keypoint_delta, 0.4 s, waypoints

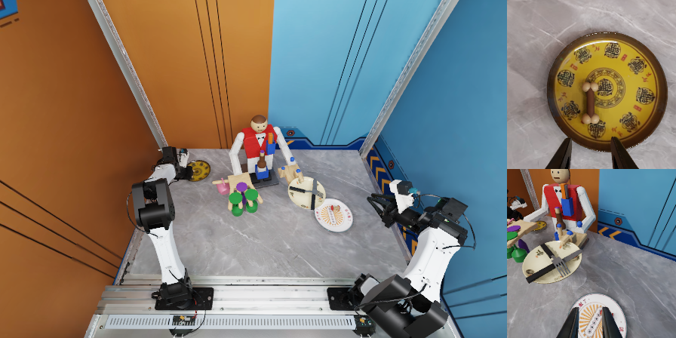R 397 601 375, -54 27 80, 83 0 56, 21. L -340 822 662, 7 82 57, 100 -1 -9, 36. Camera 885, -1 77 64, 100 1 0

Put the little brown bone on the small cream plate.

R496502497501494503493494498 L502497507496500504487496503
